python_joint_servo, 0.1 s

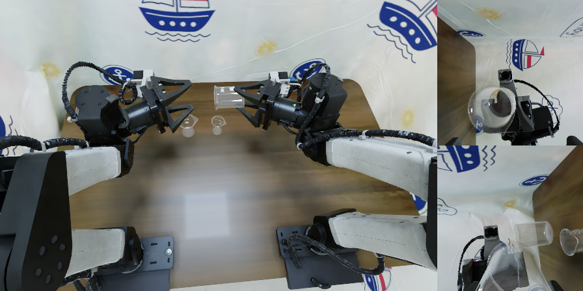R joints 10 80 27 39 -49 82, 323 -47 183, 51 85 -15, -10 -12 -99, 51. L joints 0 85 24 62 64 -90, 314 77 202, 43 -90 0, -1 0 100, 81. Camera -7 50 607, 43 -8 -90, -8 -100 5
right.servo_j([0.169, 1.391, 0.469, 0.688, -0.848, 1.423])
right.gripper.move(0.051)
left.servo_j([-0.003, 1.488, 0.413, 1.083, 1.124, -1.572])
left.gripper.move(0.081)

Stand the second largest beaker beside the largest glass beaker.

right.servo_j([0.200, 1.451, 0.434, 0.965, -0.907, 1.525])
right.gripper.move(0.010)
left.servo_j([-0.007, 1.486, 0.414, 1.084, 1.116, -1.572])
left.gripper.move(0.082)
